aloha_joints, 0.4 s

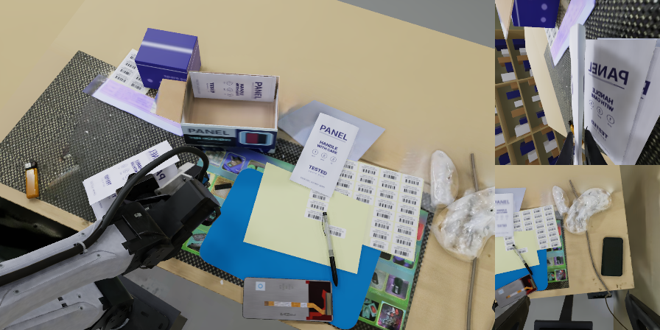R joints -13 77 99 -85 -6 -12, 273 -271 307, 47 1 -88, 2 -100 0, 92. L joints -20 61 22 -34 -56 21, 204 307 80, 43 73 -53, -27 -45 -85, 9. Camera 69 -6 780, 35 20 -92, 50 -87 0
[-0.344, 1.063, 0.376, -0.599, -0.981, 0.361, 0.10, -0.224, 1.346, 1.731, -1.480, -0.107, -0.207, 1.00]

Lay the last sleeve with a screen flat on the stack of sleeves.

[-0.353, 1.112, 0.320, -0.534, -1.031, 0.305, 0.00, -0.224, 1.346, 1.731, -1.480, -0.107, -0.207, 1.00]
